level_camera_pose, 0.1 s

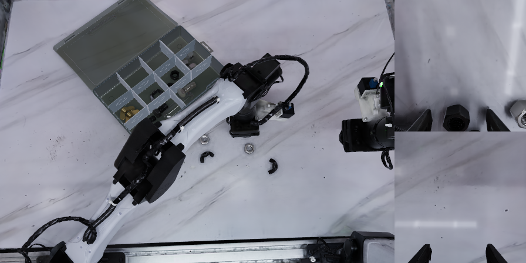R 349 774 255, -1 97 25, 100 0 6, 59. L 120 887 329, 17 99 0, 2 0 -100, 60. Camera 901, 0 94 33, 100 0 0
R587694314499597525600500506059 L530722332517599500502500400060

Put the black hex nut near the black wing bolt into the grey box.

R587694314499597525600500506060 L530722332517599500502500400056
